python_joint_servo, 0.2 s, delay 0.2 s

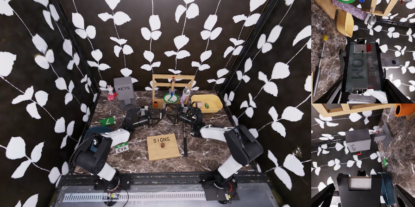R joints 26 95 42 47 -29 96, 374 -28 198, 57 82 -9, -18 1 -98, 91. L joints -23 87 37 45 43 -94, 328 34 212, 39 -92 -7, 16 -1 99, 69. Camera -131 74 873, 64 -2 -77, -1 -100 1
right.servo_j([0.461, 1.658, 0.732, 0.823, -0.507, 1.676])
right.gripper.move(0.091)
left.servo_j([-0.409, 1.523, 0.653, 0.791, 0.748, -1.640])
left.gripper.move(0.069)

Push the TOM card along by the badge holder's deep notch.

right.servo_j([0.318, 1.514, 0.568, 0.848, -0.788, 1.466])
right.gripper.move(0.092)
left.servo_j([-0.295, 1.478, 0.596, 0.761, 0.955, -1.416])
left.gripper.move(0.058)
